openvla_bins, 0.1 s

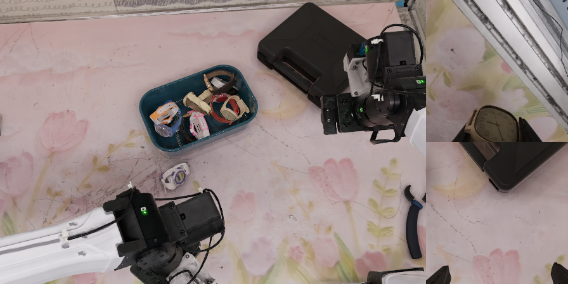R 258 -51 748, -3 2 100, 99 -10 3, 88. L -66 221 693, 11 50 86, -61 72 -34, 37. Camera 813, -2 -42 -91

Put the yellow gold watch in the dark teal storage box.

128 128 128 128 128 128 255 128 128 128 128 128 128 92
